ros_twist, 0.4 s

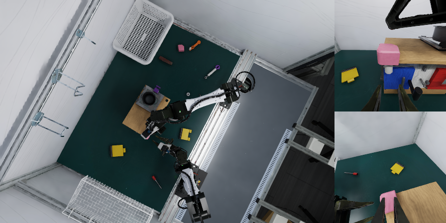R 346 151 255, 26 81 -52, 95 -31 -1, 14. L 294 161 159, 99 -8 -8, -7 -100 2, 29. Camera 286 43 1378, 2 -4 -100, -89 -46 0

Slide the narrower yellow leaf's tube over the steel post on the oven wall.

right_twist: {linear: {x: -0.169, y: -0.198, z: -0.038}, angular: {x: -0.53, y: 0.05, z: 0.20}}
right_gripper: {position: 0.087}
left_twist: {linear: {x: -0.009, y: -0.027, z: 0.202}, angular: {x: -0.84, y: -0.12, z: -0.56}}
left_gripper: {position: 0.035}
